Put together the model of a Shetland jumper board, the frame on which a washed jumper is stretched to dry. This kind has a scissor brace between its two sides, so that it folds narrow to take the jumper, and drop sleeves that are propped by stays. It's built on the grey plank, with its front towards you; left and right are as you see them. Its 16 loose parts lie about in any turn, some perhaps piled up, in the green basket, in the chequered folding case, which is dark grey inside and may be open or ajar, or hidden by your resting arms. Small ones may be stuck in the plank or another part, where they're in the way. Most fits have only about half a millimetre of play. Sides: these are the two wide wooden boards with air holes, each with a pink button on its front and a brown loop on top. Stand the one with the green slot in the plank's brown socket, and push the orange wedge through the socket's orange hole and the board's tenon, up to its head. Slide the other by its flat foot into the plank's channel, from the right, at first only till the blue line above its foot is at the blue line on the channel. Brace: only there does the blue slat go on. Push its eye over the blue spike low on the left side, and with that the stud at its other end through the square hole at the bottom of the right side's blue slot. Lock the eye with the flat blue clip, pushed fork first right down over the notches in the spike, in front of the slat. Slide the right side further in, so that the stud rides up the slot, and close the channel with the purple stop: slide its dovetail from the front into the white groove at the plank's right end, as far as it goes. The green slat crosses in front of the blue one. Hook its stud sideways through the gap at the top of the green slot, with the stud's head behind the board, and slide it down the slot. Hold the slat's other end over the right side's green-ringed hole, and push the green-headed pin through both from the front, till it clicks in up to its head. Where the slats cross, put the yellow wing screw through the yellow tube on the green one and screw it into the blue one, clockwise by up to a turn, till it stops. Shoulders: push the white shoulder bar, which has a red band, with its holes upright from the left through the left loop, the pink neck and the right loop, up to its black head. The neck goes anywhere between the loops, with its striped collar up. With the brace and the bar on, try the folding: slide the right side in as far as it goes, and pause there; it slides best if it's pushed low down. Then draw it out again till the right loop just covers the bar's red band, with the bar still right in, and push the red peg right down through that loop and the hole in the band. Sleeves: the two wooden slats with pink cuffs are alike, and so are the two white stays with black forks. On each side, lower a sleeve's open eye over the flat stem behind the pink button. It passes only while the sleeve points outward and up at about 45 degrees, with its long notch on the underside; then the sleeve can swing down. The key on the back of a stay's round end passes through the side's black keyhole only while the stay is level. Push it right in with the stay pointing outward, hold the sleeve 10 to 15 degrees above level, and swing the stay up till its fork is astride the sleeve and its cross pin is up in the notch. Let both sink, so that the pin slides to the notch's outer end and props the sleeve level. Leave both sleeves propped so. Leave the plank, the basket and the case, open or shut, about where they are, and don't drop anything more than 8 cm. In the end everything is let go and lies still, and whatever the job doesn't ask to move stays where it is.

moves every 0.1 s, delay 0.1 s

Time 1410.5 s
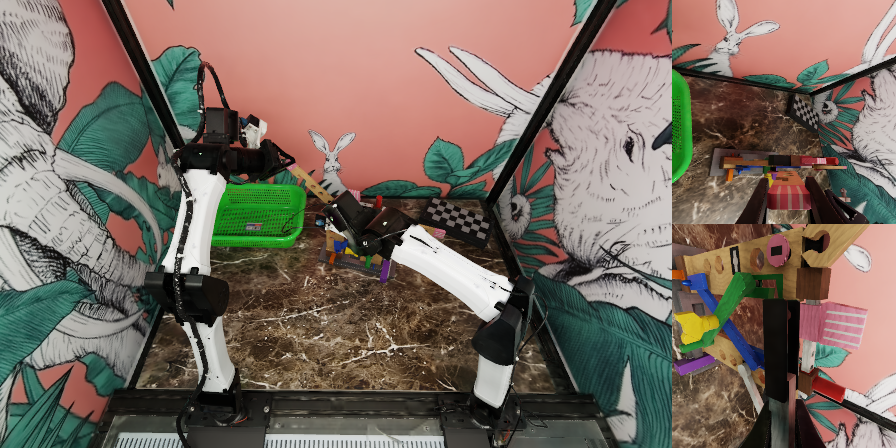C550 R520646377512558581518419555015 L472622399565551556570430482026

R499487503505501504490
R500494501502500502490
R501497499
R502499498
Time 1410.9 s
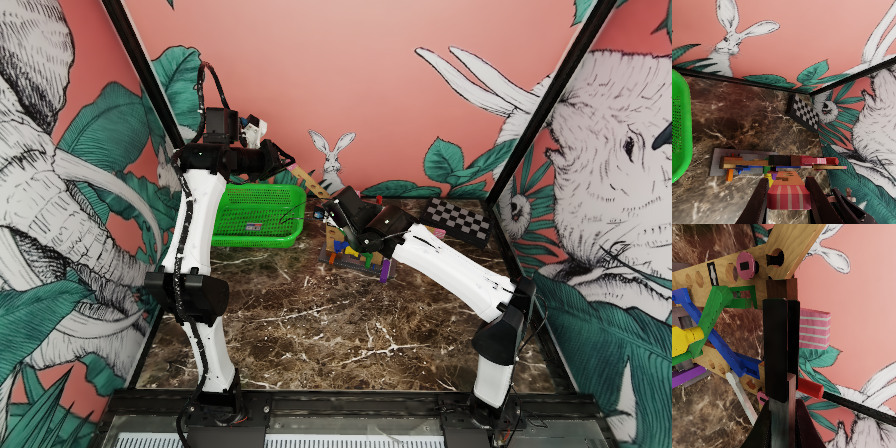C550 R519642378511554584523417550015 L472622399565551556570430482026

R502500498
R502500498
R502500498
R502500498
R502500499
R501500499
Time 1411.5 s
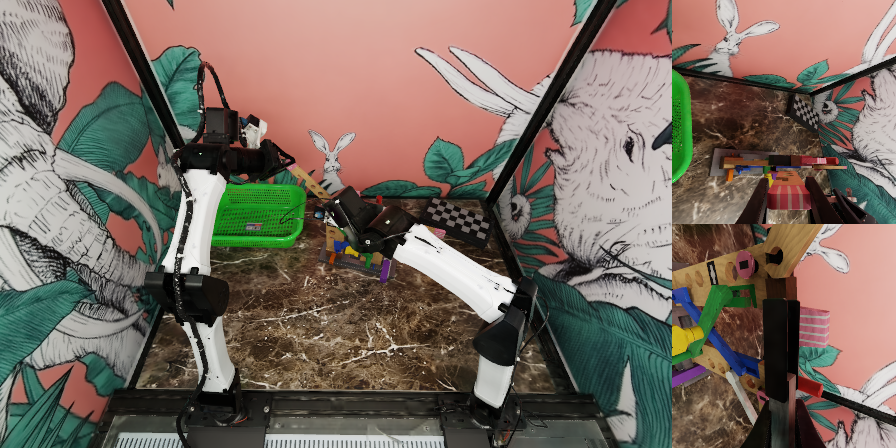C550 R519642378511554584523417550015 L472622399565551556570430482026

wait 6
L500502501
L499502502
L498503503
L498505504501501500490
L499505504
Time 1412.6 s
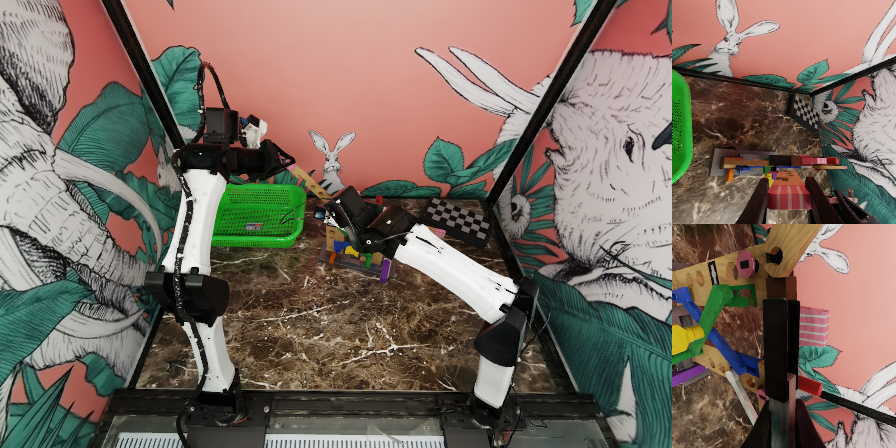C550 R519642378510554584523417551015 L472622399565551556570431482026

L501504504
L502502503
L502501503
L502502503
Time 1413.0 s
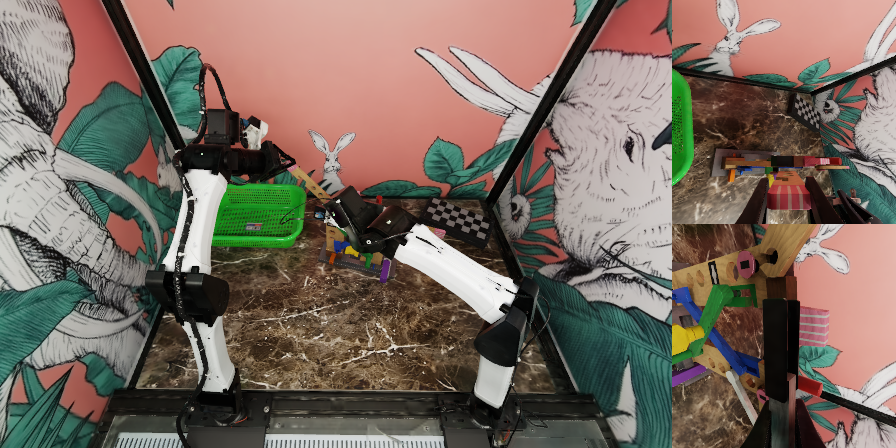C550 R519642378510554584523417551015 L472623400565551556570431481026

L502503503
L503503503
L503503502
L502502502
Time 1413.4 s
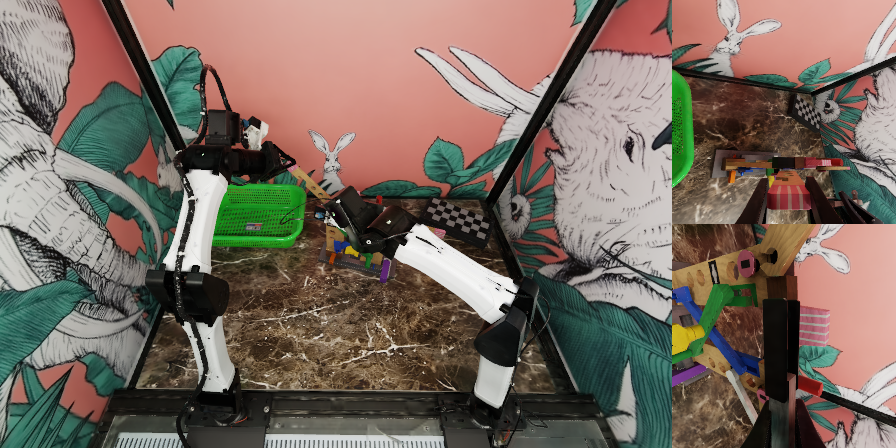C550 R519642378510554584522417551015 L472624401565551556570431481026

L501502502
L501499502
L501499502
L501499501
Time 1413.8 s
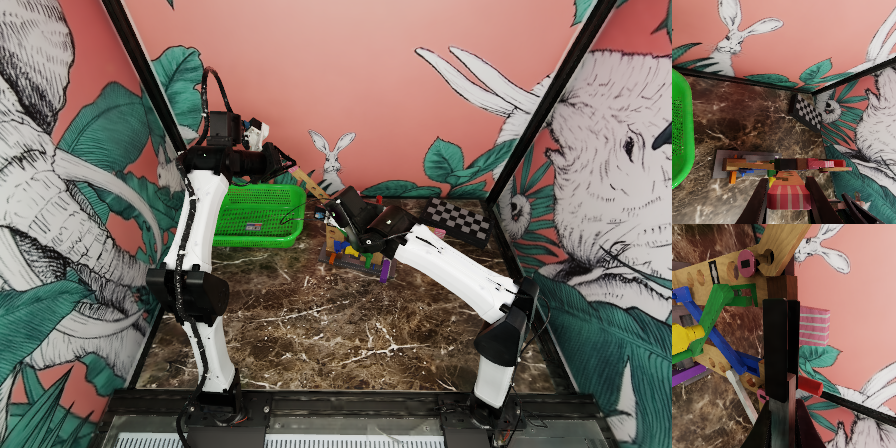C550 R519642378510554584522417551015 L472625401565551556570431481026

hold
hold
L501497500
L501496499
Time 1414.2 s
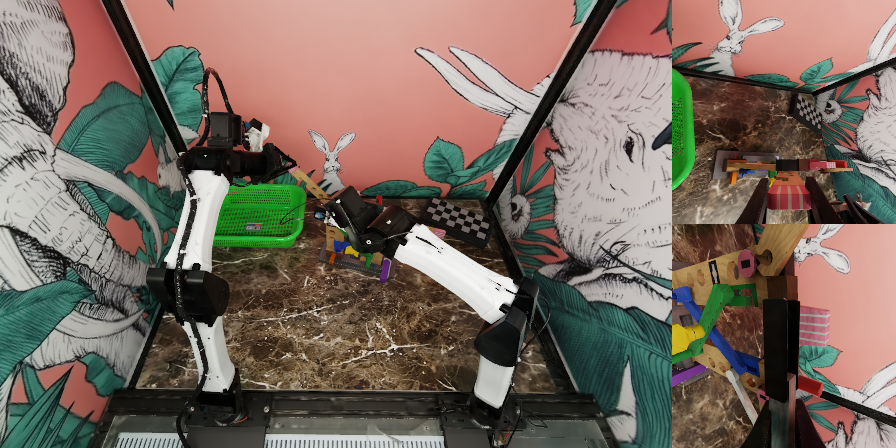C550 R519642378510554584522417551015 L472626402565551556570431482026

L501496499
L501496499
L501496499
L501496499
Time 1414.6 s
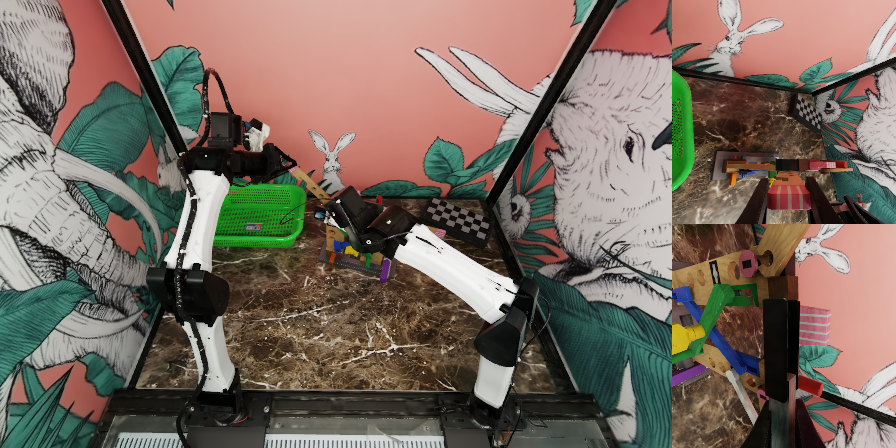C550 R519642378510554584522417551015 L472626402566551556570431481026

L500496499
L500496499
L500496499
L500497499
L499497499
L499498500
L499498500
L500497500500500500490
L501497500
L501497500500501500490
L501502501
L500507501
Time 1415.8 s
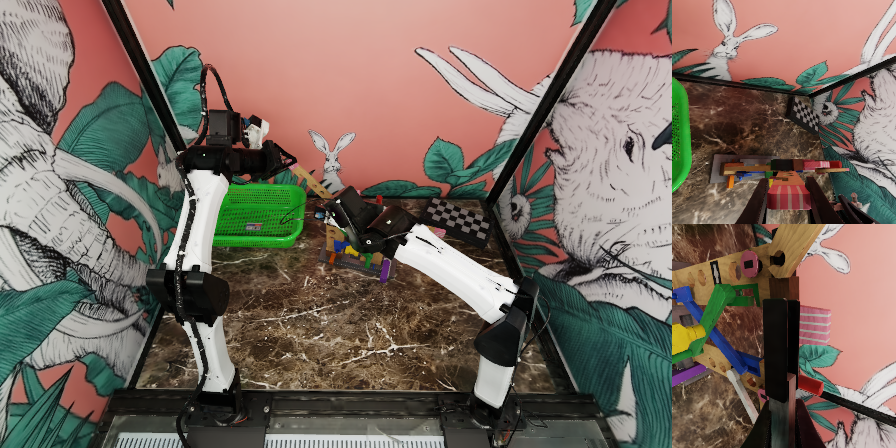C550 R519642378510554584522417551015 L473623402566549557569431479026

L500510502496501501490
L500512503496500501490
L500512503496500501490
L500513503497500501490
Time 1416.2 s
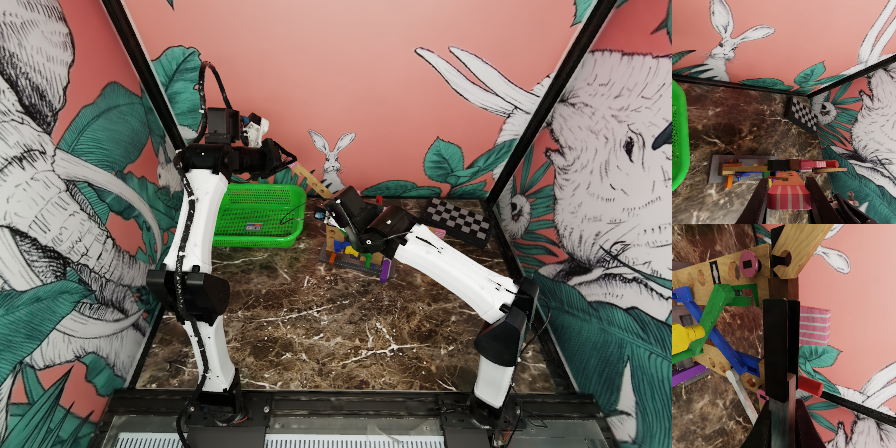C550 R519642378510554584522417551015 L473621401567549557569431479026

L500512503497500501490
L500509502
L500507502
L500504501
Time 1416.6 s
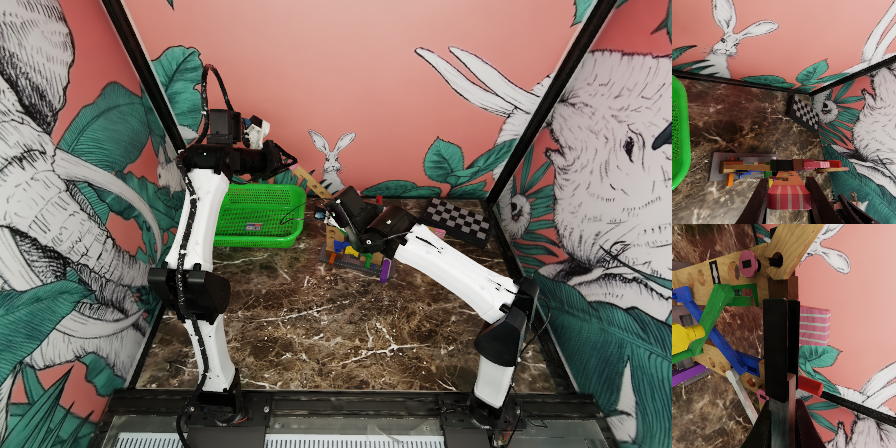C550 R519642378510554584522417551015 L473624402567550555569430480026

L499502501
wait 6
L498501501
L497501501
L496501501
L497502501
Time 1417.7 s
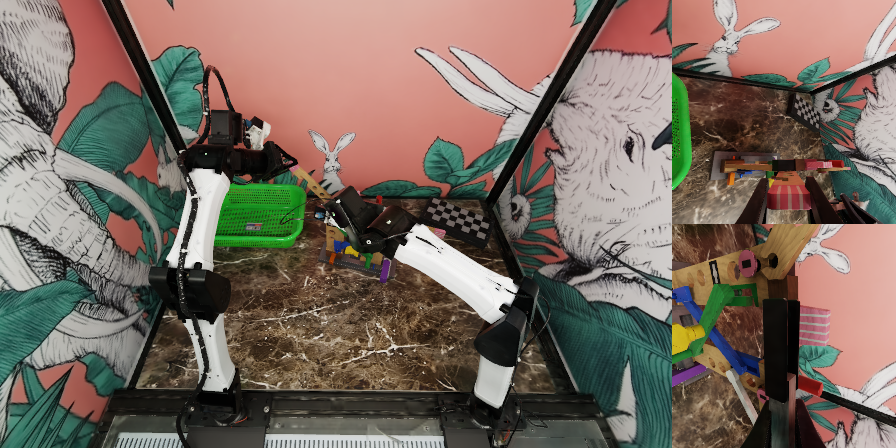C550 R519642378510554584522417551015 L473625402566551555569431480026

L498503501
L498503501
L498501500
L499499500
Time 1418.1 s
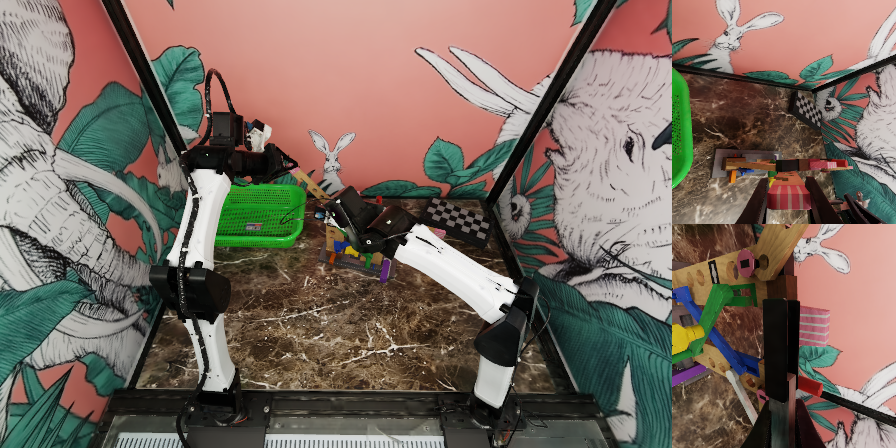C550 R519642378510554584522417551015 L473627402566552554570430482026

L499497500503499499490
L499494498503499499490
L498489497504499499490
L498484495505500499490
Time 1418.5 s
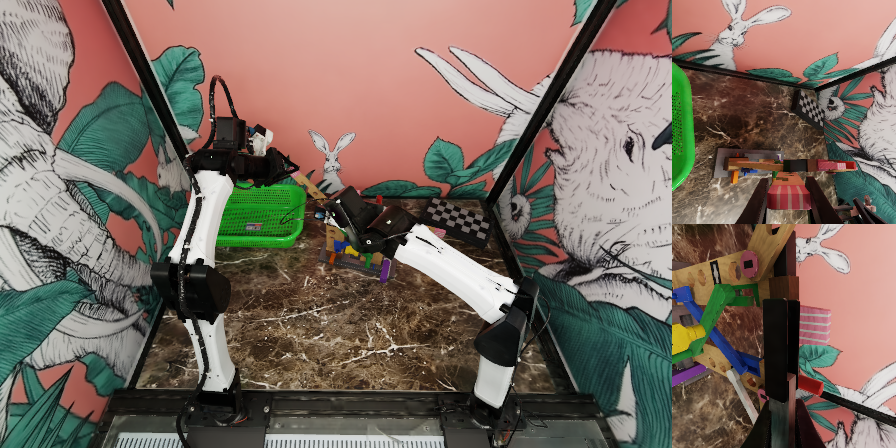C550 R519642378510554584522417551015 L473631403566553553569430483026

L499482494505500499490
L498482494505500499490
L499482495505500499490
L499482495505500499490
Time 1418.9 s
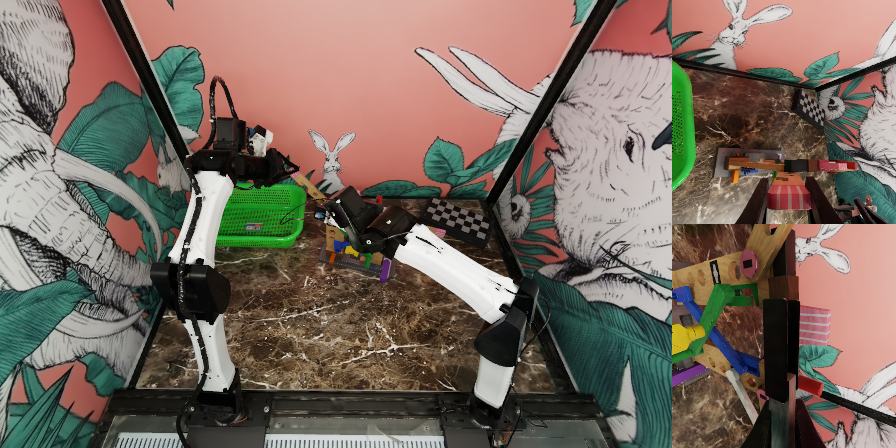C550 R519642378510554584522417551015 L473631403566553553570430483026

L499483496505500499490
L499484496504500499490
L499492499
L500504503
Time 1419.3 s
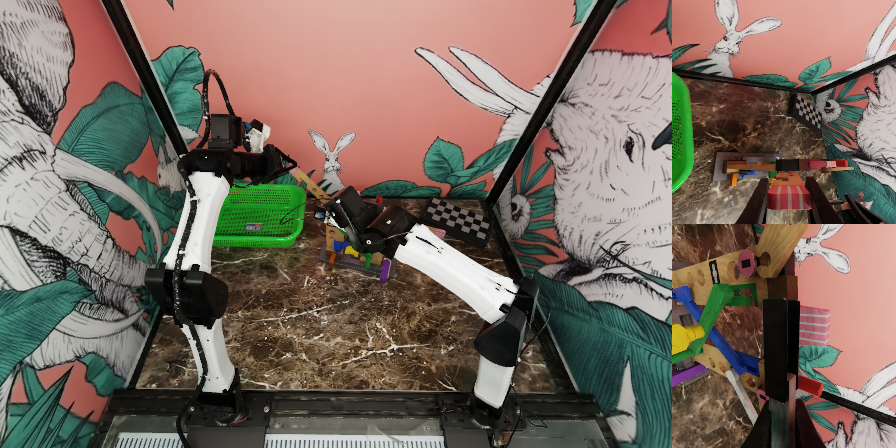C550 R519642378510554584522417551015 L472625401566550556570431479026

L501510505497500499490
L502510504497500500490
L501510504497500500490
L501510504
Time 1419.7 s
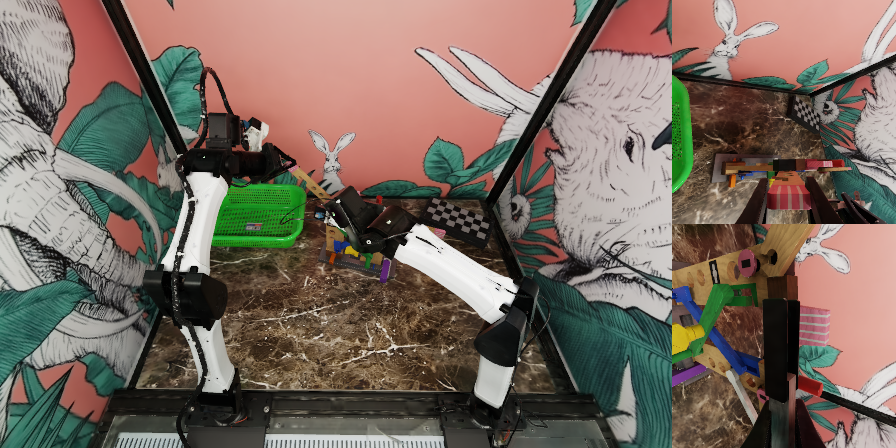C550 R519642378510554584522417551015 L472624401566549557569431479026

L501509504
L501507503
L501504501
hold
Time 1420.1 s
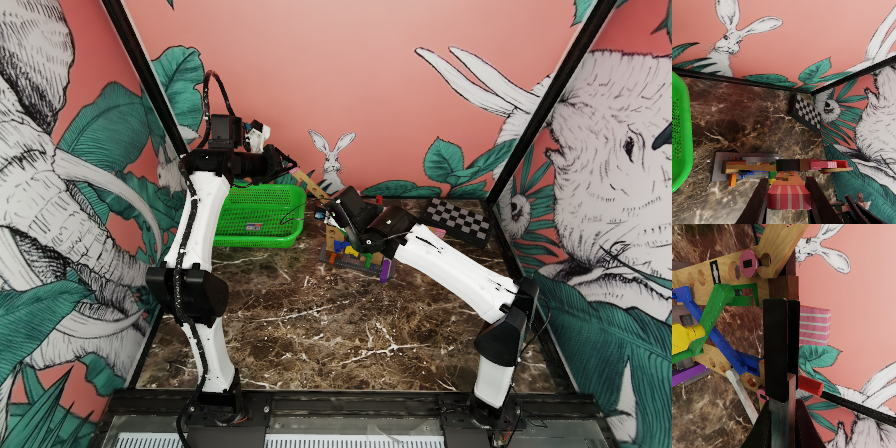C550 R519642378510554584522417551015 L472627402567550555569430480026

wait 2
L500501500
L499504501
L500505501
L501507501500501501490
L501505501
L500503501
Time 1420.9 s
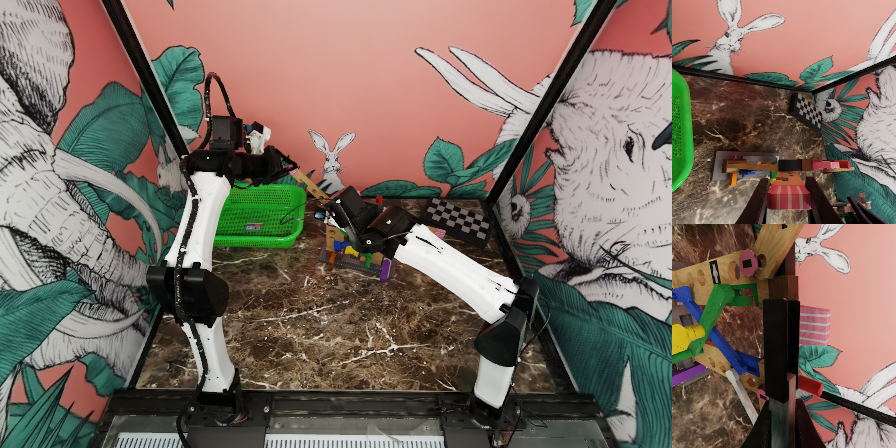C550 R519642378510554584522417551015 L473628402567551555569430481026

L500503501
L501503501
L500502501
L500503501
L500503501
L500503501
L500500500
hold
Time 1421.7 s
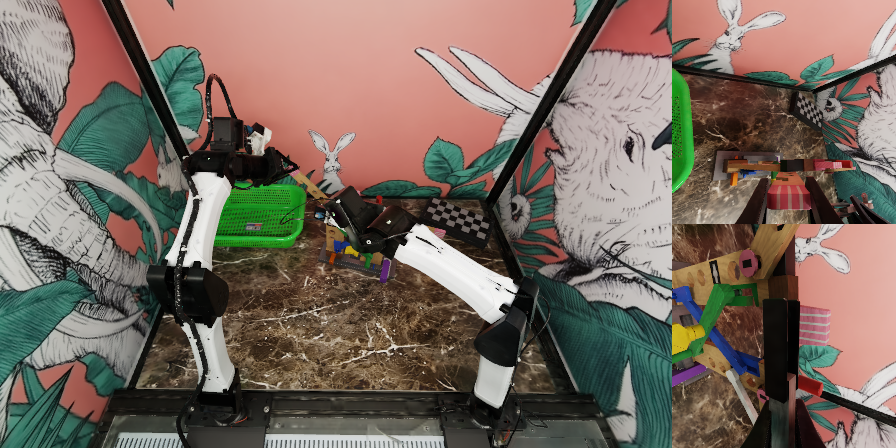C550 R519642378510554584522417551015 L473629402567551554569430481026

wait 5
L500502500
L500505500
L499505500
L499501499
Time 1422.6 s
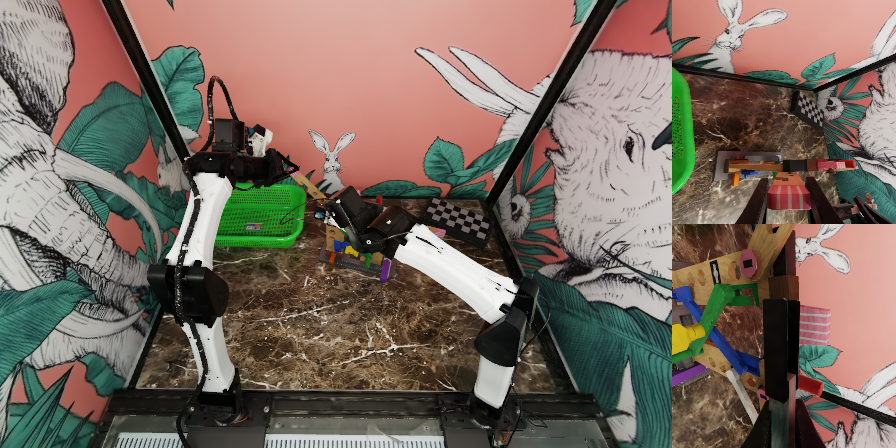C550 R519642378510554584522417551015 L473631403567551553569430480026

L498499498
L498500498
L498501499
L499501499
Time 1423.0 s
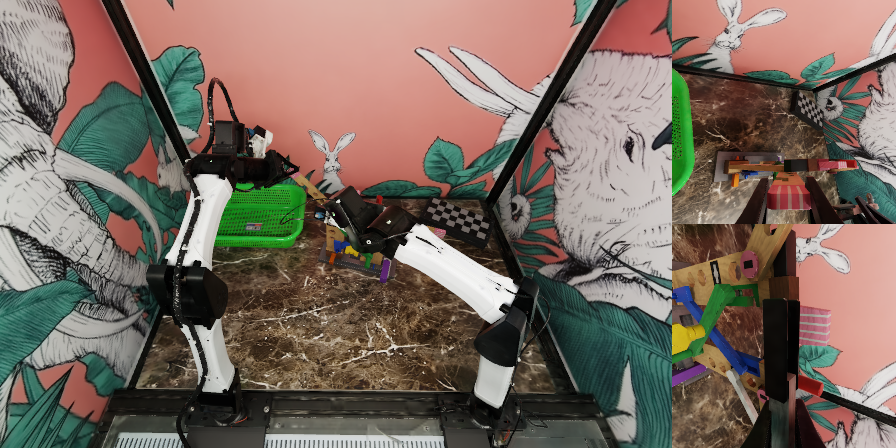C550 R519642378510554584522417551015 L473631403567551554569430480026

L499501499
hold
L499502499
hold
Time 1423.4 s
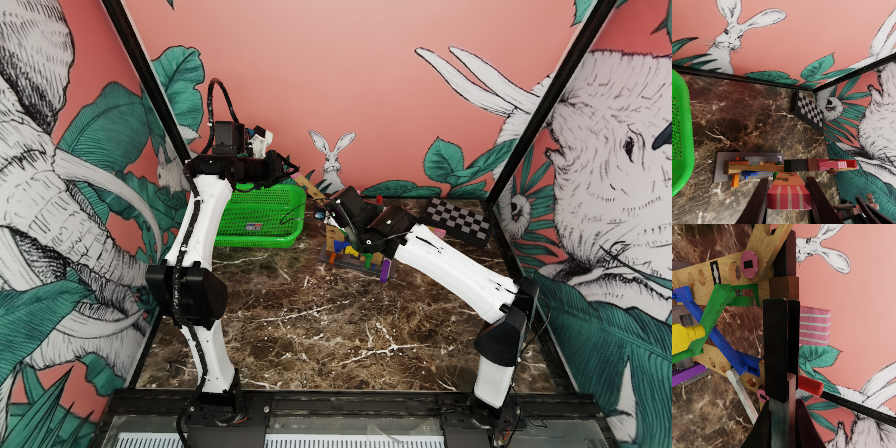C550 R519642378510554584522417551015 L473631403567550554569430479026

hold
hold
hold
L497504501499500497490
L494506502499500495490
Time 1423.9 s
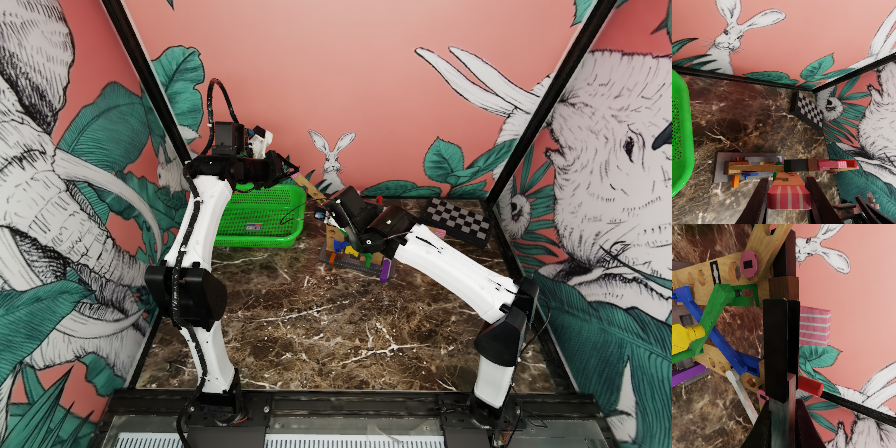C550 R519642378510554584522417551015 L473631402567550554569430479026

L492509503498500492490
L492510504497500491490
L493509503497500491490
L494509503497500492490
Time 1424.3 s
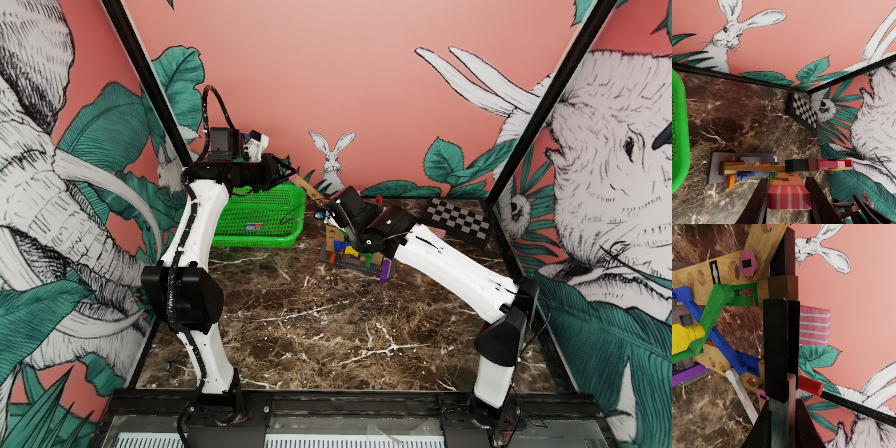C550 R519642378510554584522417551015 L471633403571545554563425480026

L495508503498500492490
L495509503498501492490
L496507502498501493490
L497505502498501495490
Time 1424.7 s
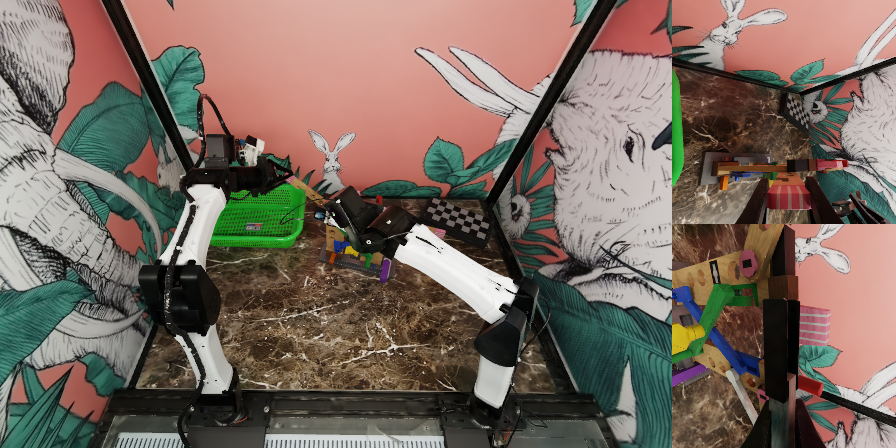C550 R519642378510554584522417551015 L469636403574541553557420482026

L499503502
L500502501
L499502501
L499502501
L499502501
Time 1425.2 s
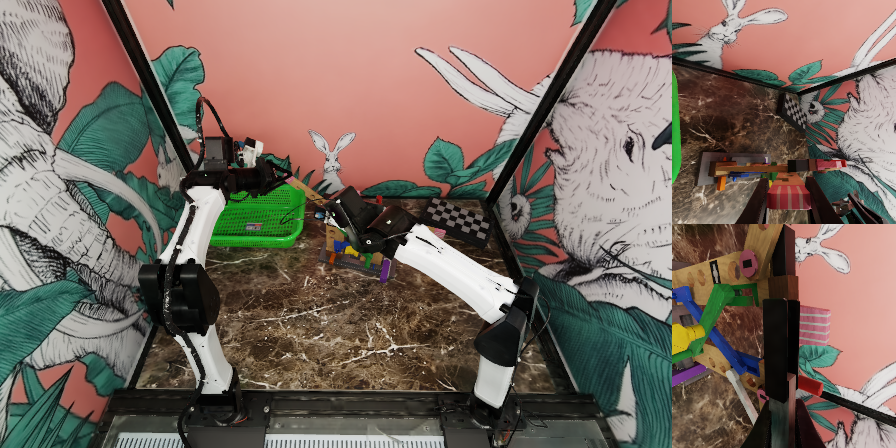C550 R519642378510554584522417551015 L469636403575540553556419482026

L499502501
hold
hold
hold
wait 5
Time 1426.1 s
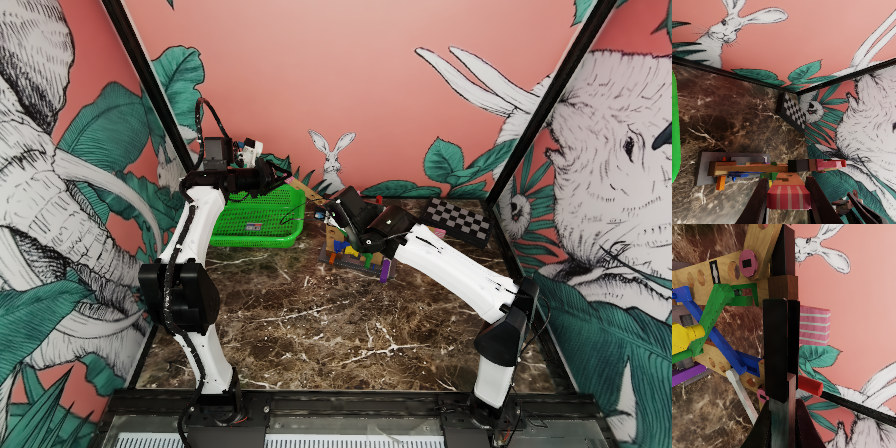C550 R519642378510554584522417551015 L468636403575540552555418483026

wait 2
L496507501499500494490
L492513502497500488490
L490519502496500483490
L492517501497500484490
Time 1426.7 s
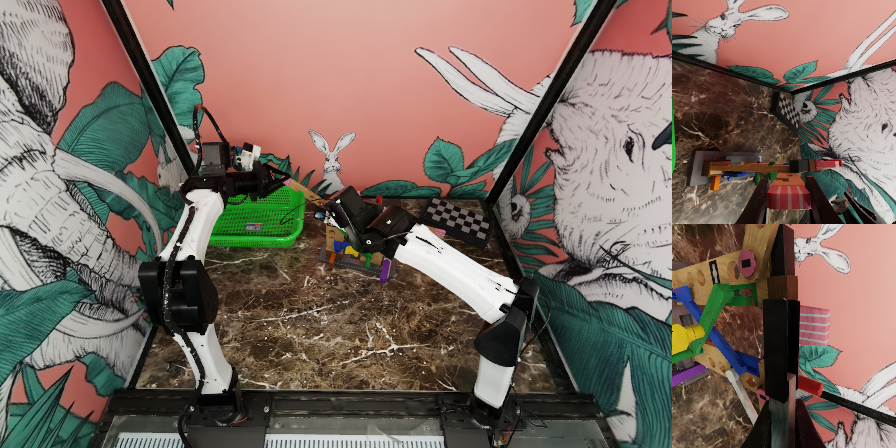C550 R519642378510554584522417551015 L466640404580532550545412486026

L495511500499499489490
L497508500499499492490
L498507500500499494490
L498507499500499494490
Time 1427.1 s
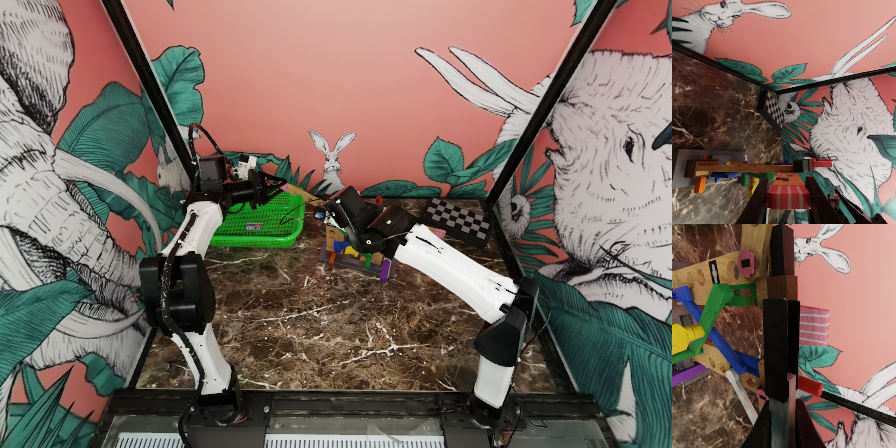C550 R519642378510554584522417551015 L464644405584524549534406489026

L497507500500499494490
L498505500500499495490
L498505500500499495490
L498506500499499495490
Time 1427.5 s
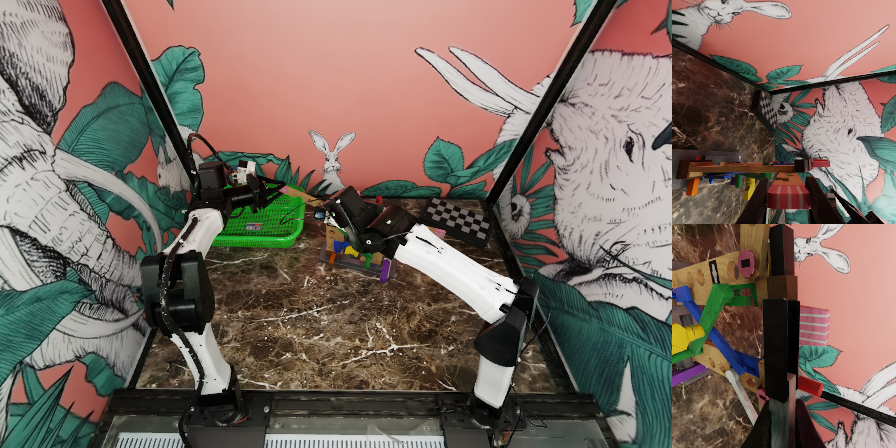C550 R519642378510554584522417551015 L463647405585519549527404490026

L498506500499499495490
L499504501500499497490
L500502501
hold
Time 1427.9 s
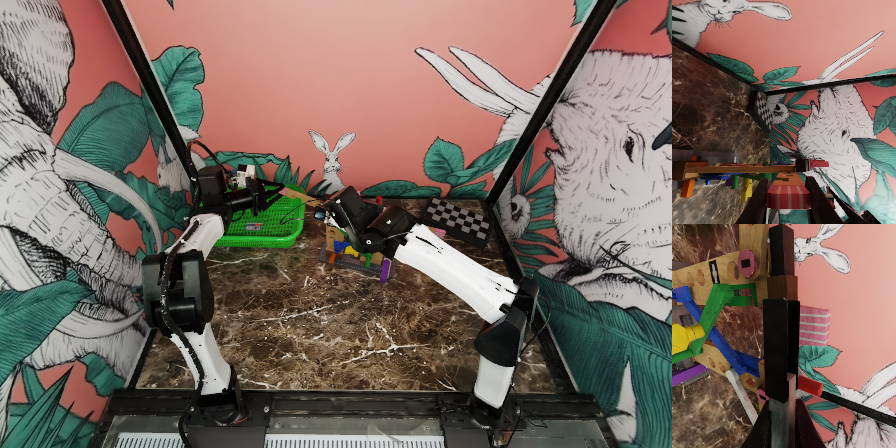C550 R519642378510554584522417551015 L463648405586515549522403491026

hold
hold
hold
R490507505
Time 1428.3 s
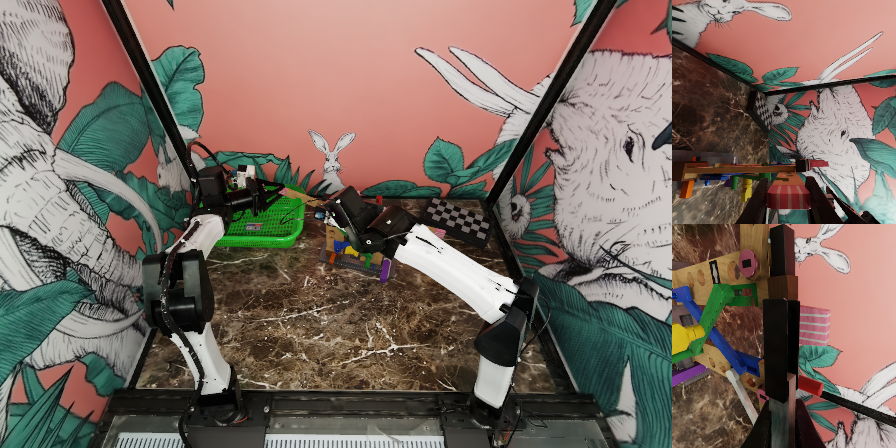C550 R519642378510554584522417551015 L463648405586515550522403492026

R480514509501498500490
R469522512501497501490
R461527512501495501490
R460525509502494502490
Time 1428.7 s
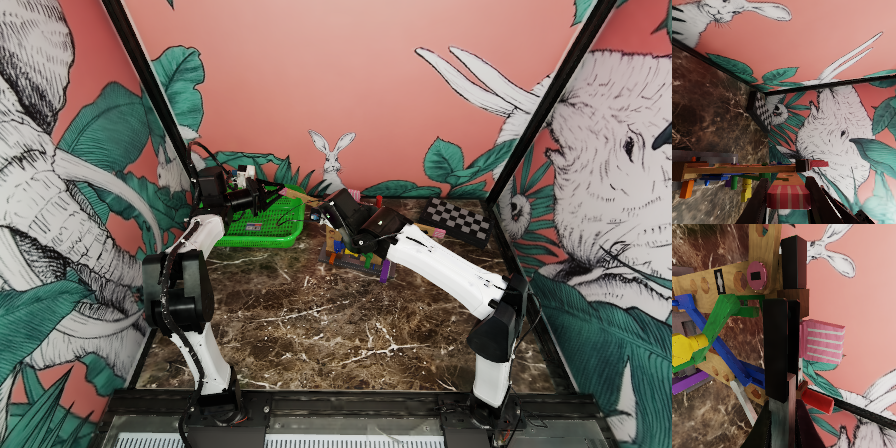C550 R515647380510554583522417551015 L463648405586515550522403492026

R458524506502494503490
R458524505502494504490
R456528504501493503490
R465523503500494502490
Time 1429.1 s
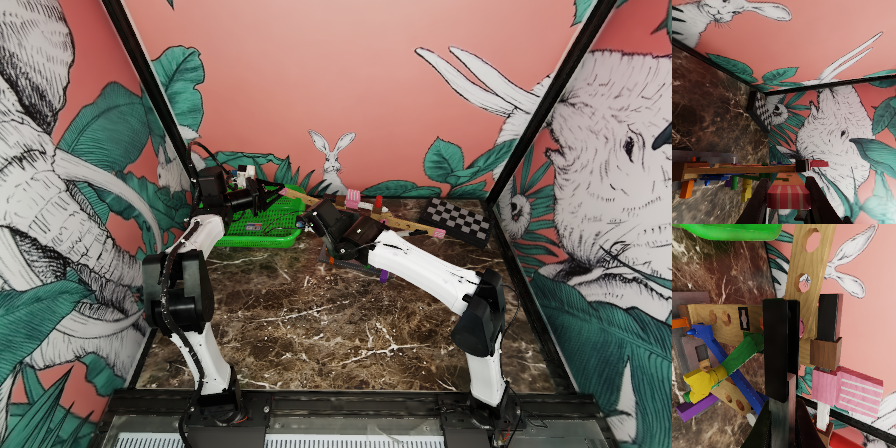C550 R505655382506553584521417551015 L463648405586515550522403492026

R464522503500494503490
R462520503501494504490
R457522503501493504490
R454526502502493503490
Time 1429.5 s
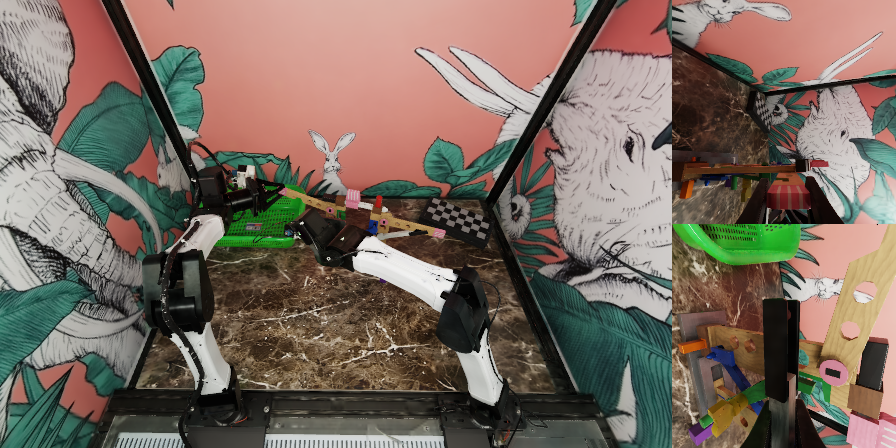C550 R496664384503554584519417553015 L463648405586515550522403492026

R454528503502494502490
R464519502502495502490
R468515508504497502490
R472512512505498501490
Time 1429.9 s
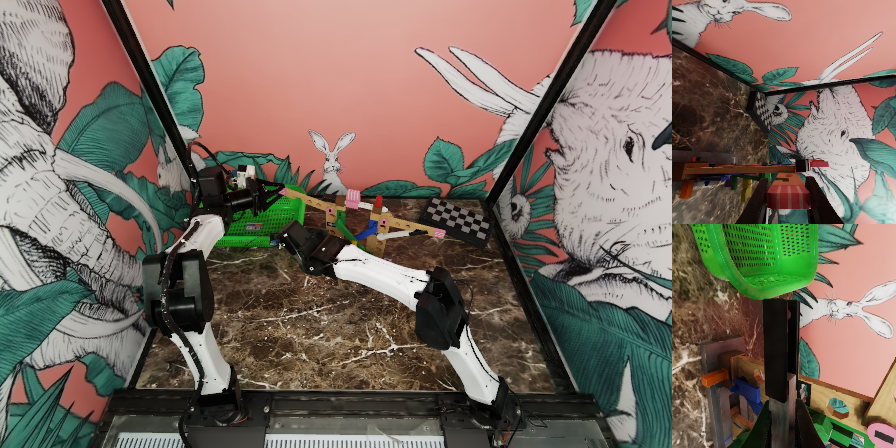C550 R485674385499554584517417553015 L463648405586515550522403492026

R476507512506498501490
R485507514505499500490
R492504515504499499490
R495499518504500500490
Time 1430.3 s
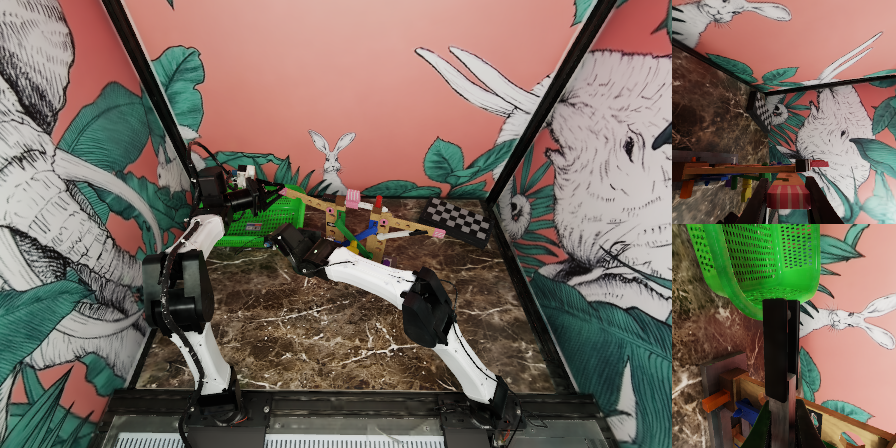C550 R480678388497552586517416551015 L463648405586515550522403491026

R496499519503500500490
R499500517
R500502516
R500503513
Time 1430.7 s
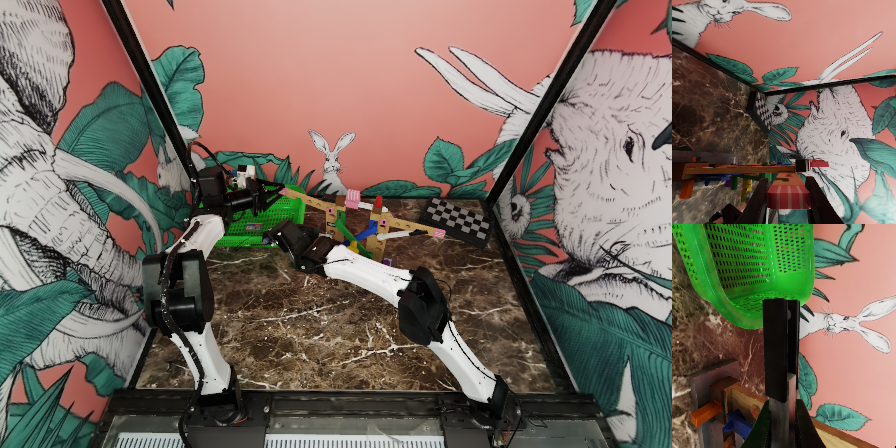C550 R479677392497550587517415549015 L463648405586515550522403491026

R499502512
R499503512
R498502511
R496502509
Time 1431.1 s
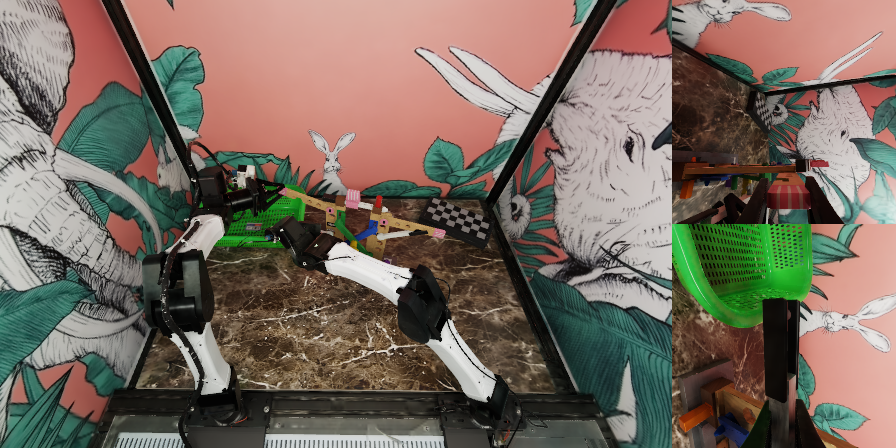C550 R481677394498549587517414549015 L463648405586515550522403491026

R495503506
R495503504
R495504503
R495504503
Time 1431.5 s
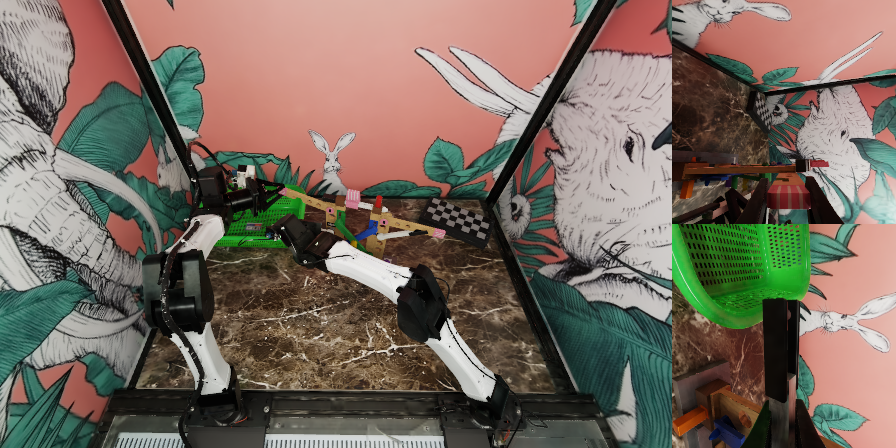C550 R481677396498549587517414549015 L463648405586515550522403491026

R496503503
R498501503
R499499502
R500498502
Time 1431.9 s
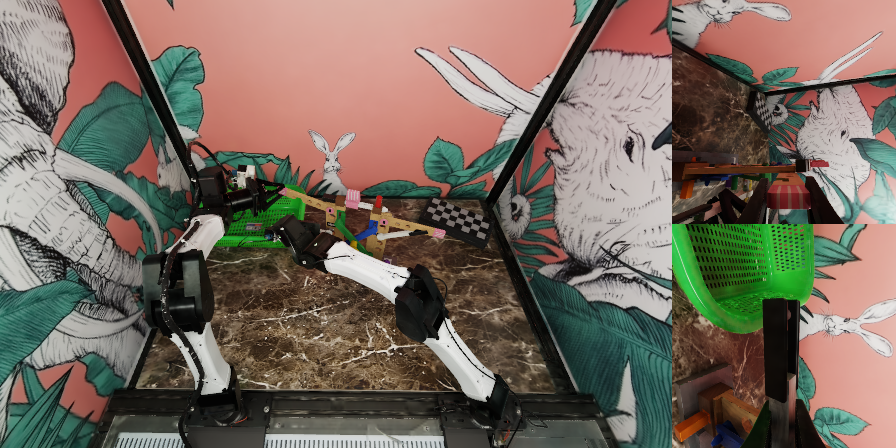C550 R480678396497550587516415549015 L463648405586515550522403491026

R500498501
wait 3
R501501502501501499490
R502502504501502499490
R502502505
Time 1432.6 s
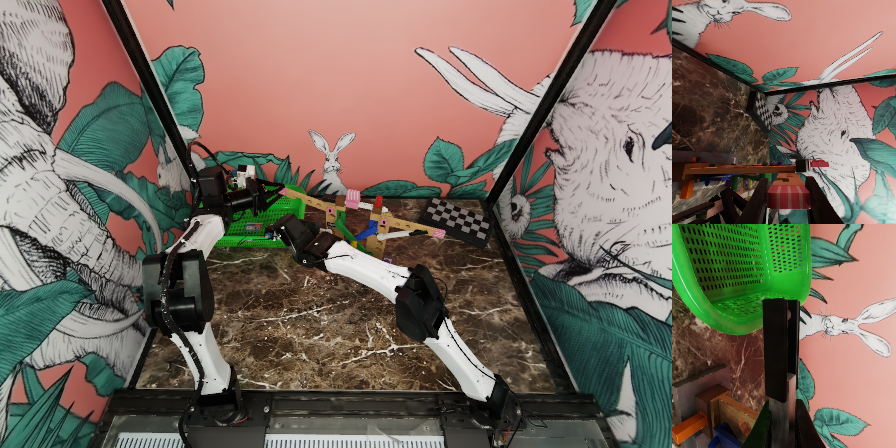C550 R479678397497549587517414549015 L463648405586515550522403491026

R503500505
R504499505
R505499504
R505500502
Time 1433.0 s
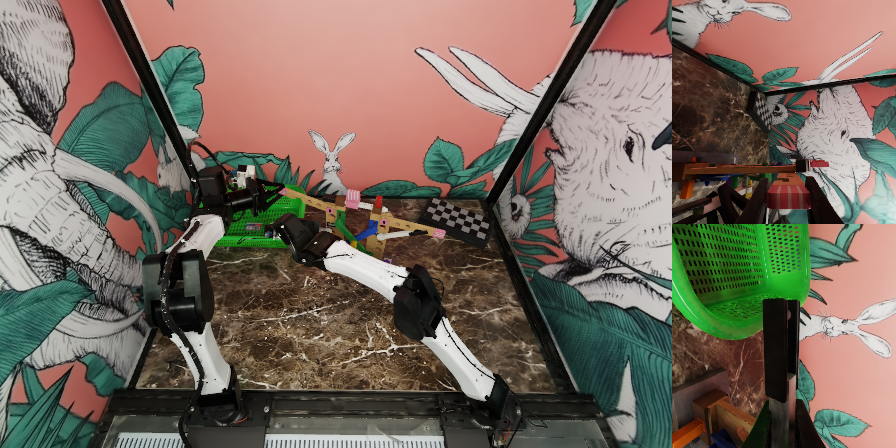C550 R479678398497548588518414548015 L463648405586515550522403491026

R504501501
R503501500
R503501500
R504501500
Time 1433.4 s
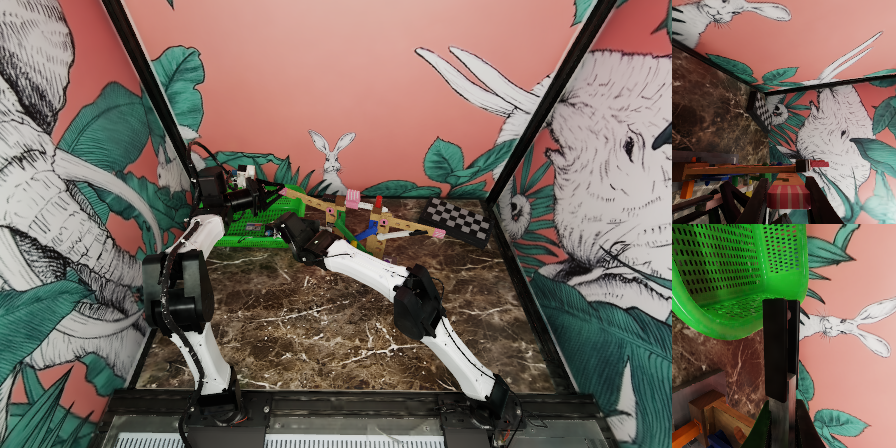C550 R479678399497548588518414548015 L463648405586515550522403491026

R504502500
R504502500
R503501500
R502501500
hold
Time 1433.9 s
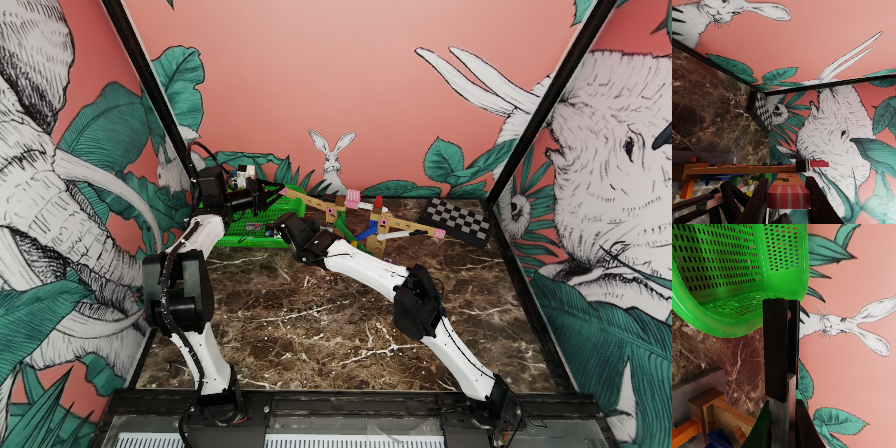C550 R480678399498548588517414548015 L463648405586515550522403491026

hold
hold
hold
hold
R500499500
R499500499
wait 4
R500500501
R500499502
R501499502
R501499503
R501499504
R500499504
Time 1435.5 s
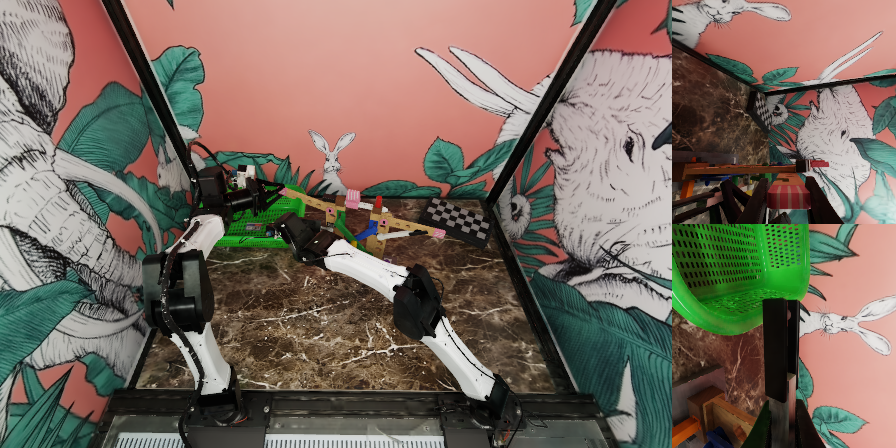C550 R481678399499548587517414548015 L463648405586515550522403491026

R500499505
R500499506
R500500504
R500500503
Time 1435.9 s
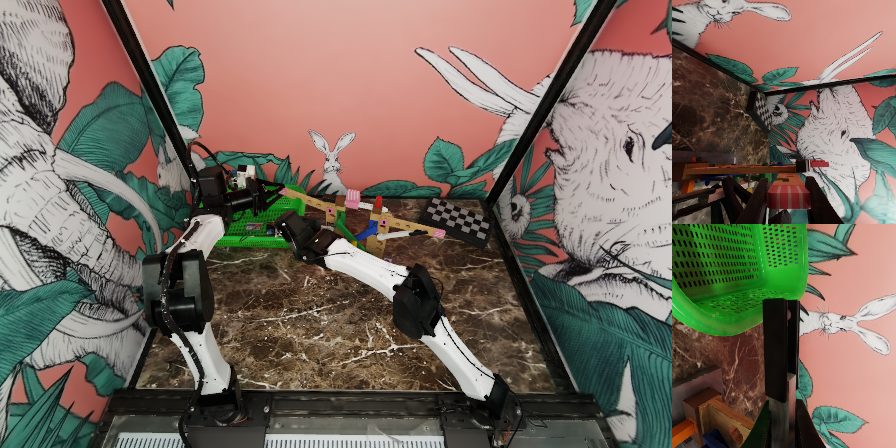C550 R481678400499548588517414547015 L463648405586515550522403491026

R500500502
R500500502
R500500502
R500500502
hold
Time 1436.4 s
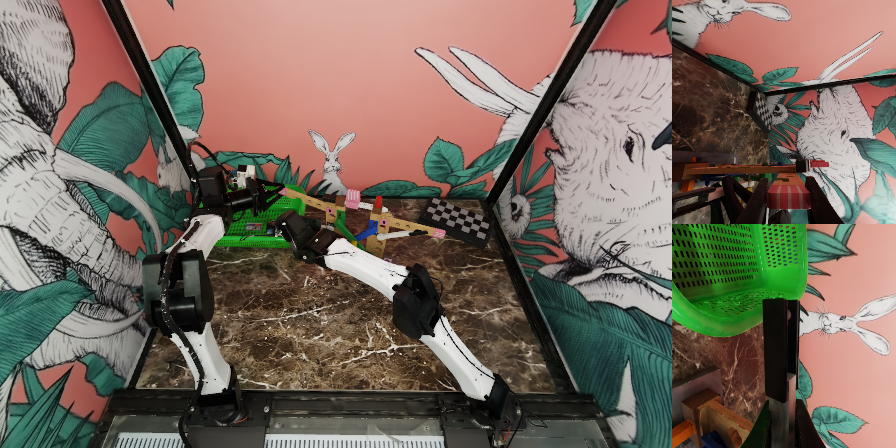C550 R481678400499548588517414547015 L463648405586515550522403491026

hold
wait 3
R500500501
R501501503
R501501505
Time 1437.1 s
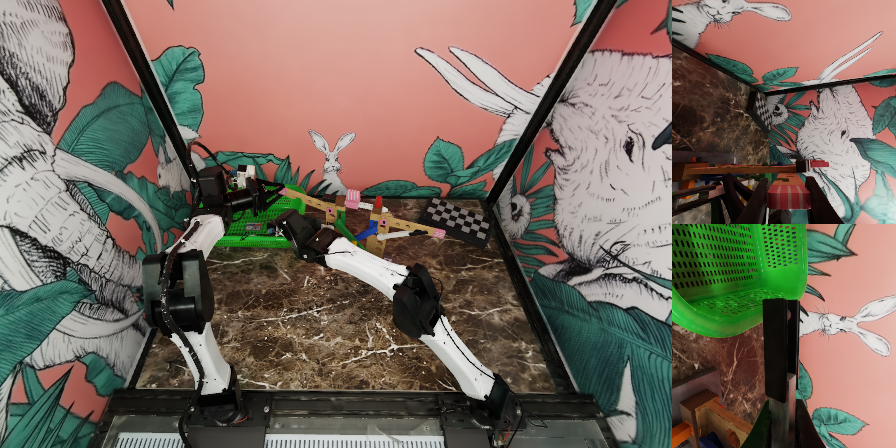C550 R481678401499548588517414548015 L463648405586515550522403491026

R502500505
R502501505
R501501504
R501501504
